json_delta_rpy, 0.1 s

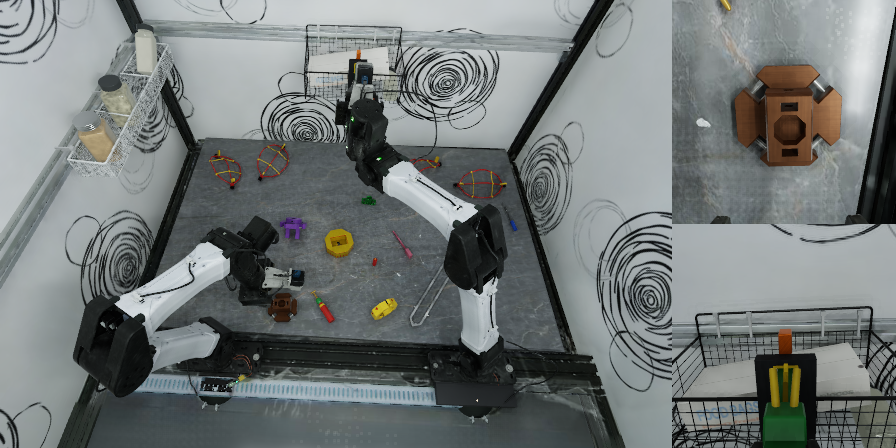R 523 -3 415, 99 5 10, 6 -100 -5, 18. L 136 198 96, 1 -18 -98, -100 -6 0, 53. Camera -197 24 930, 55 1 -84, 4 -100 1

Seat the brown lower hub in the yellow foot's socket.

{"right": {"position": {"x": -0.4, "y": 1.8, "z": 1.0}, "rotation": {"roll": 0.1, "pitch": -0.2, "yaw": 0.9}, "grip": 0.00}}
